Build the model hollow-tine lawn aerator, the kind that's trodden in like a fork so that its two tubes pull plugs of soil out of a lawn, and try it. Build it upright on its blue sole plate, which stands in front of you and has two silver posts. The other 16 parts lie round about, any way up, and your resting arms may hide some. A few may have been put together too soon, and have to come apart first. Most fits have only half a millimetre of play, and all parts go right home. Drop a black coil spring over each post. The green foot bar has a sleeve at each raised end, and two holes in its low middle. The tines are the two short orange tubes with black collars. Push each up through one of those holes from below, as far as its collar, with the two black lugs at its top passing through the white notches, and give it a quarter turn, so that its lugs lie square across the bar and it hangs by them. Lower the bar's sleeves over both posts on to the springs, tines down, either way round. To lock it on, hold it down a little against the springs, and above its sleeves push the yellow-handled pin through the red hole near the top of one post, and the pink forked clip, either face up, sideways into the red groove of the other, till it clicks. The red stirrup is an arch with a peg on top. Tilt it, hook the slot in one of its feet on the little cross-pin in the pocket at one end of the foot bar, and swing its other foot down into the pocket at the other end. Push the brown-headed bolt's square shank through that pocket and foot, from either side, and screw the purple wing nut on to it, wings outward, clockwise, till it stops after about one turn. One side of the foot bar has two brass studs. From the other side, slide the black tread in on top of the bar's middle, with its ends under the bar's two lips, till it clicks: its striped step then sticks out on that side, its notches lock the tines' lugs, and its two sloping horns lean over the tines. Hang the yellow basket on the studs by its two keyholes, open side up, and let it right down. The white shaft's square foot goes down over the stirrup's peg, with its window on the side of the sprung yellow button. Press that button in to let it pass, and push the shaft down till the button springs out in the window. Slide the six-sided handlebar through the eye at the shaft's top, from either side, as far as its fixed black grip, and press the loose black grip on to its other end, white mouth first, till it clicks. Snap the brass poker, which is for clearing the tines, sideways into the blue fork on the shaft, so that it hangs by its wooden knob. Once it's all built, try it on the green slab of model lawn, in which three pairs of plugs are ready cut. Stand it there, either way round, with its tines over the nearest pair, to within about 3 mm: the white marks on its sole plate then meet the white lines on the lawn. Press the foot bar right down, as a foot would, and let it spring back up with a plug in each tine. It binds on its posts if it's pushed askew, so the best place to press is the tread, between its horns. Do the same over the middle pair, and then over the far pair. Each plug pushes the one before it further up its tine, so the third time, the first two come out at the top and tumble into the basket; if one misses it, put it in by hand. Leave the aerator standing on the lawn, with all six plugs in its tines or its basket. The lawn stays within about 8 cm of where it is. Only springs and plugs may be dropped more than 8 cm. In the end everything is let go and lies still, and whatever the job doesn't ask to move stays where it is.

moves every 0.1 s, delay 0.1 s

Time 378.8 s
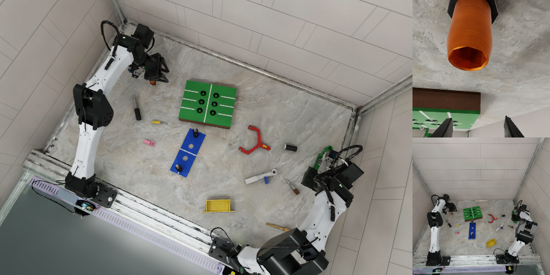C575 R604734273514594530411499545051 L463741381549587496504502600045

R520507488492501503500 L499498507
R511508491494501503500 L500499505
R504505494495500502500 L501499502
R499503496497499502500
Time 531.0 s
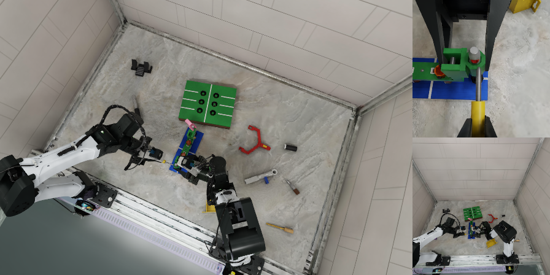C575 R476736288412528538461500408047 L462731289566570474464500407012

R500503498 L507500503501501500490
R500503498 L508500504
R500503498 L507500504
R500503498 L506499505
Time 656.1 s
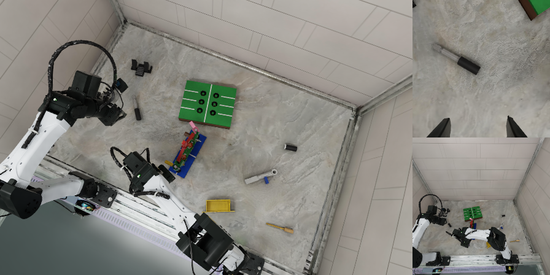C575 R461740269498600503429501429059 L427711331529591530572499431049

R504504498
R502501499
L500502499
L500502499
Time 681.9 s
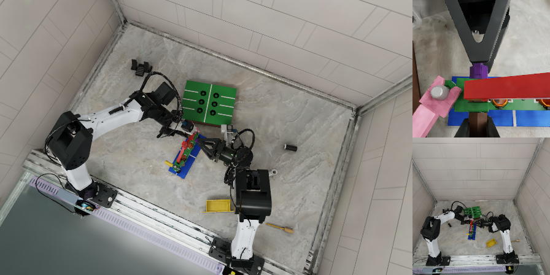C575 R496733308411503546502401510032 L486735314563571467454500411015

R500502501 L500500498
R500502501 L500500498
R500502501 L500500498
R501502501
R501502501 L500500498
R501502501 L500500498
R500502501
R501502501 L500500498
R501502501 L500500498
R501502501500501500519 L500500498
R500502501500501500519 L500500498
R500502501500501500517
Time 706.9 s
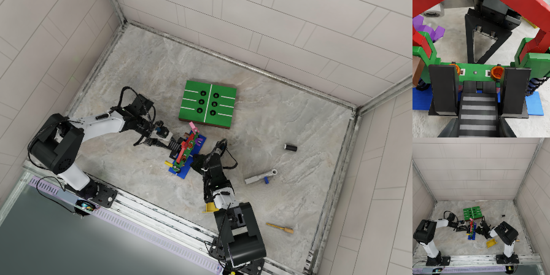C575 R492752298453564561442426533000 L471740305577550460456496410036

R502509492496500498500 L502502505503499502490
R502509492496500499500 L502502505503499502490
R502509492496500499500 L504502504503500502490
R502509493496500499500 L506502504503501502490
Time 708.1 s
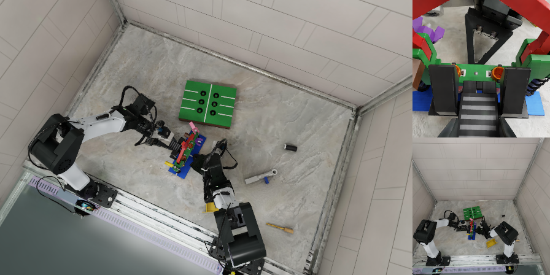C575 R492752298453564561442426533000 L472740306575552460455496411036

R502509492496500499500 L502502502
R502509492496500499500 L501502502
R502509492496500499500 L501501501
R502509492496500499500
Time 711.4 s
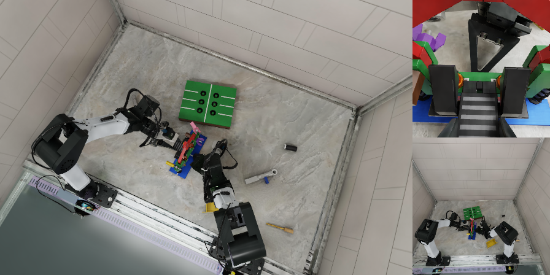C575 R492752298454564562441426533000 L477740305576552461456498410036

R501509491495499499500 L508500494
R501509491495499499500 L506500495
R501509491495499499500 L505499496
R501509491496499499500 L504499496
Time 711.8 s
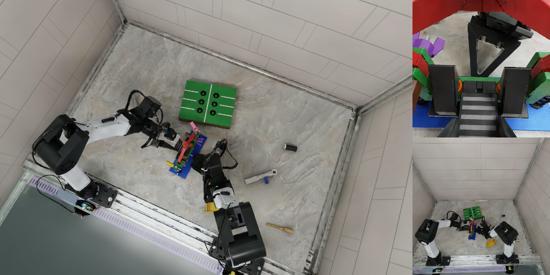C575 R492752298454564562441426533000 L478741304576552461456498410036

R501509491496499499500 L504499497
R501509491495499499500 L504499497
R501509491495499499500 L503499497
R501509491496499499500 L501499498
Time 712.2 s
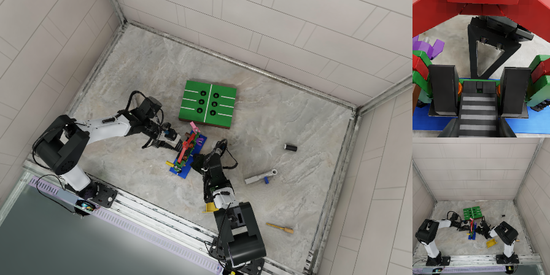C575 R492752298454564562441426533000 L479741304577551461456498410036

R501509491495499499500
R501509491495499499500
R501509491496499499500
R501509491496499499500
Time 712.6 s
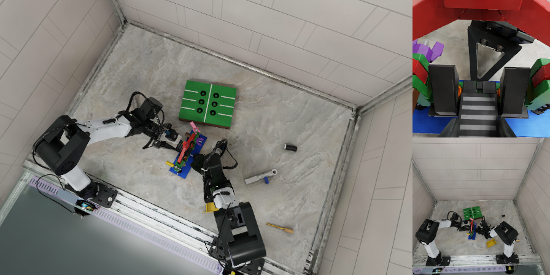C575 R492752298454564562441426533000 L479741304577551462456498410036

R501509491496499499500
R501509491496499499500
R501509491495499499500
R501509491495499499500
R501509491495499499500
R501509491496499499500
R501509491496499499500
R501504494497499499500
R501500496498500499500
R504498490496499499500
R507496484494498498500
R513487479496498496500
R518478478499498494500
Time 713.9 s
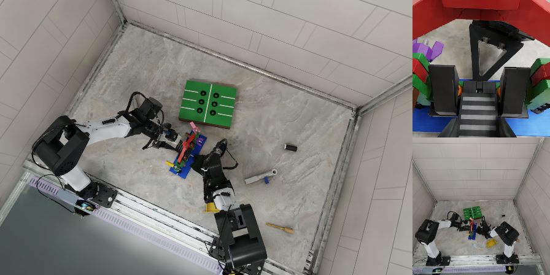C575 R493752295454567558439429535000 L479741303577552462456498410036

R515477482503495491514
R511473496508493489506
R506472505512491487505
R504473506512489485500
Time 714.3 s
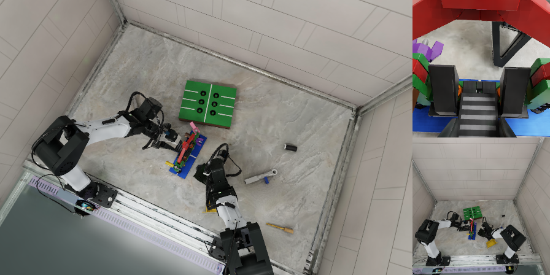C575 R497753285459576549430438537006 L479741303576552462456498410036

R504470508514487483506
R503469507513485482505
R503468506514483481506
R504466506514482480500
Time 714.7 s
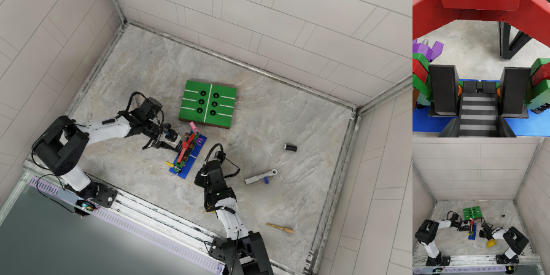C575 R499753280467584543416453526009 L479741303576552462456498410036

R504463506514480480506
R503459507515479481500
R502457509516478482506
R501456509516478483505
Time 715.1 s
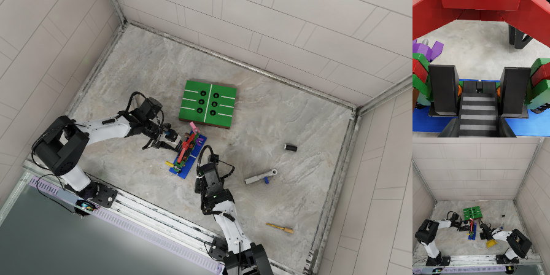C575 R501751273478591536404474507016 L479741303576552462456498410036

R502457509515478484506
R502459509514479485500
R503461508512478486505
R503462506511476486500
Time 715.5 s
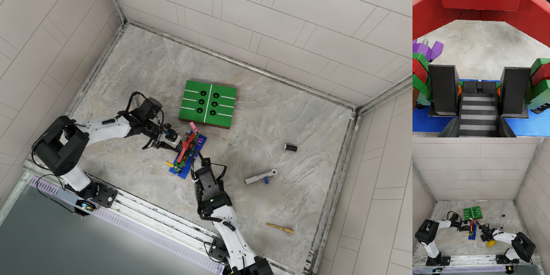C575 R504747268488594531402493483023 L479741303576552462456498410036

R503463504510474485506
R503464503508471485500
R501466503507469486500
R501467503505469487500
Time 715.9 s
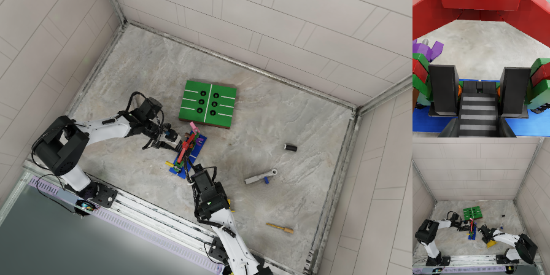C575 R507744261498597524410509457029 L479741303576552462456498410036

R499470505504470490500
R497472506504472492500
R496475508503474494500
R495478509502475495500
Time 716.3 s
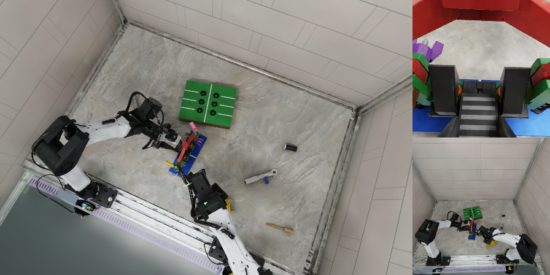C575 R510741256508599515432516428029 L479741303576552462456498410036

R495480510502476496500
R495482510501477497500
R495483509501477497500
R495484510500476497500
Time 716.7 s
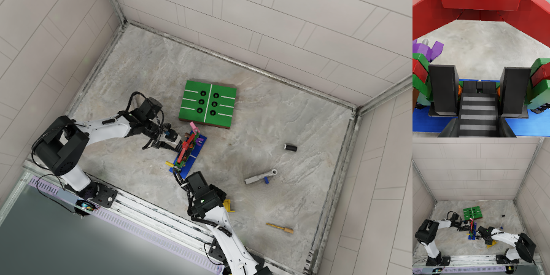C575 R511740253514599508450514415029 L479741303576552462456498410036

R495485511500475497500
R495486512499475498500
R495488513500476498500
R494489515500477499500
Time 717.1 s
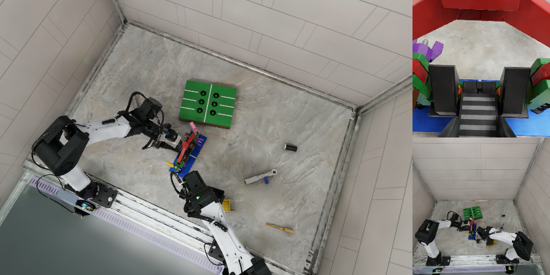C575 R513739250521598500473506404029 L479740303576552462456498410036

R494491515501479499500
R495492516501480500500
R494493517502484502500
R492493517503488503500
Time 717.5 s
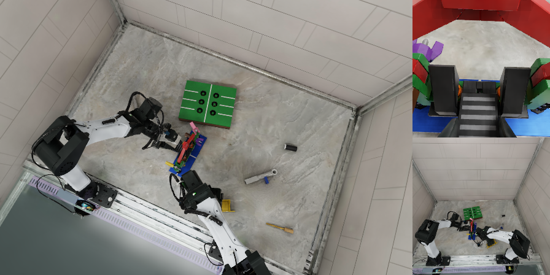C575 R515740249528596495494497400029 L479740303576552462456498410036

R490492519506493504500
R489491519508497505500
R489490519510499506500
R489490519510500507500
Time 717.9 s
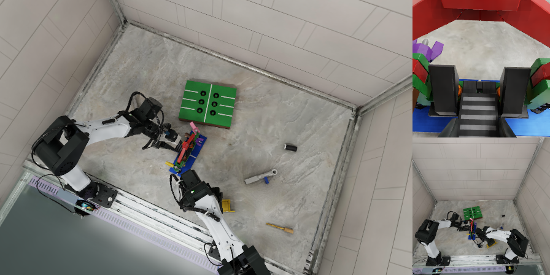C575 R515741248531595493502492400029 L479740303576552462456498410036

R489490519510500507500
R488490519510500507500
R489490518510501507500
R491492514508501506500
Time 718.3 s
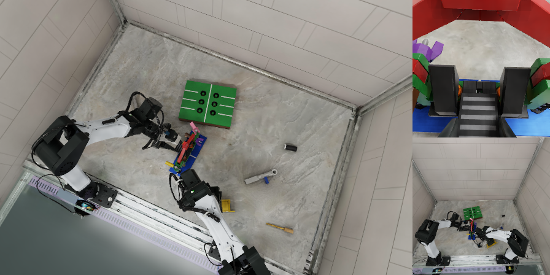C575 R514740250530595496503495400029 L479740303576552462456498410036

R494496509505501504500
R497499504
R499501501
hold
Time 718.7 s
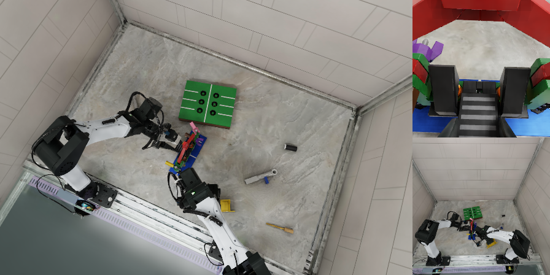C575 R512738253526597502503501400029 L479740303576552462456498410036

hold
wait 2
R500508504502500501500
R500515509504499502500
R504522505502500501500
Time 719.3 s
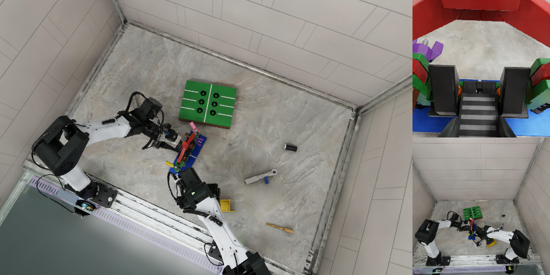C575 R512739254525597504503503400029 L479740303576552462456498410036

R508525499499500499500
R508523497
R506520497
R506517496497500498500
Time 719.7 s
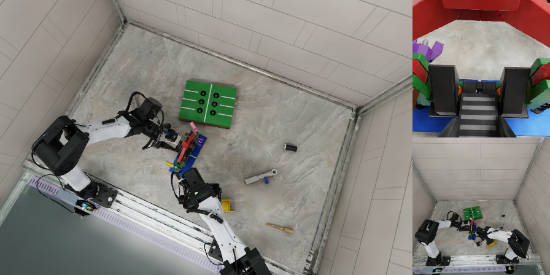C575 R513744255524597505502504400029 L479740303576552462456498410036

R507515494497500498500
R507513493496500498500
R506510493497500498500
R504508495497500498500
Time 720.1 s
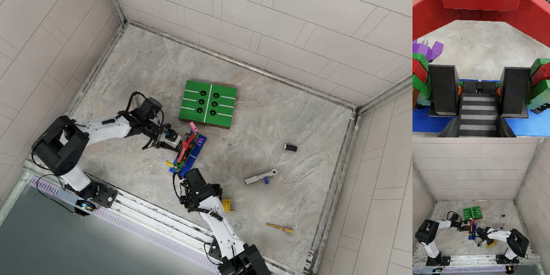C575 R514747255524597504502504400029 L479740303576552462456498410036

R504507495497500498500
R504507494497500498500
R504506494497500498500
R504505495497500498500
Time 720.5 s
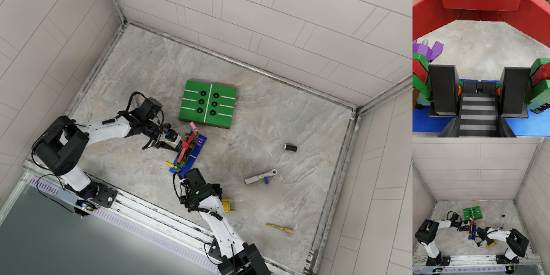C575 R514747254525597503502503400029 L479740303576552462456498410036

R503503496
R502502498
R501501498
hold
